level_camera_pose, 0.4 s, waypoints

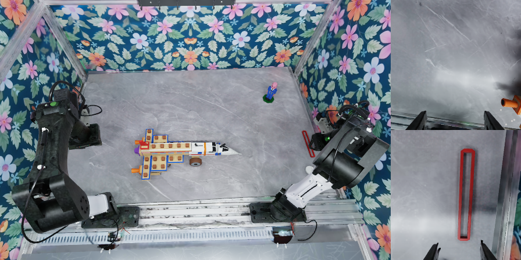R 508 808 413, -2 97 25, 100 0 8, 42. L -366 705 362, -4 99 13, 98 1 20, 54. Camera 877, 1 86 51, 100 -1 0
R627702353498597525600500508042 L408676340496599513598501520054

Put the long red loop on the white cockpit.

R629705354499597525600500505041 L408676340496599514598501520053
